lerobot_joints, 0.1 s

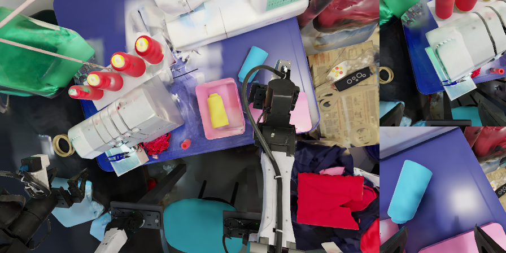R joints -5 114 81 -25 0 6, 496 -271 84, 55 -4 -83, -17 -98 -6, 83. L joints 12 76 98 -85 6 10, 271 271 309, 46 1 -89, 1 -100 0, 92. Camera 449 -199 839, -10 24 -97, -3 -97 -24
{"right_j1.pos": -4.9, "right_j2.pos": 113.6, "right_j3.pos": 81.5, "right_j4.pos": -25.0, "right_j5.pos": 0.3, "right_j6.pos": 5.8, "right_grip.pos": 91, "left_j1.pos": 11.7, "left_j2.pos": 76.5, "left_j3.pos": 98.0, "left_j4.pos": -84.8, "left_j5.pos": 5.7, "left_j6.pos": 10.4, "left_grip.pos": 100}

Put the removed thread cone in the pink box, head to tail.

{"right_j1.pos": -4.6, "right_j2.pos": 114.0, "right_j3.pos": 82.4, "right_j4.pos": -25.6, "right_j5.pos": 0.7, "right_j6.pos": 6.5, "right_grip.pos": 90, "left_j1.pos": 11.7, "left_j2.pos": 76.5, "left_j3.pos": 98.0, "left_j4.pos": -84.8, "left_j5.pos": 5.7, "left_j6.pos": 10.4, "left_grip.pos": 100}
